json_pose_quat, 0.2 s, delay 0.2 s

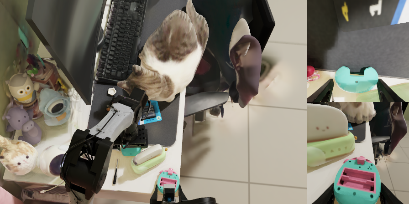R 158 -51 13, 95 -11 -30, -12 -99 0, 69. L 309 56 14, -14 1 -99, -6 -100 0, 71. Camera -115 27 1219, 43 -5 -90, -11 -99 0
{"right": {"position": [0.158, -0.051, 0.013], "rotation": [0.034, 0.806, -0.049, 0.589], "gripper": 0.069}, "left": {"position": [0.309, 0.056, 0.014], "rotation": [0.004, -0.997, 0.032, 0.069], "gripper": 0.071}}

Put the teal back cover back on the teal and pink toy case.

{"right": {"rotation": [0.034, 0.806, -0.048, 0.589], "gripper": 0.063}, "left": {"position": [0.311, 0.055, 0.013], "rotation": [0.000, -0.997, 0.033, 0.068], "gripper": 0.066}}
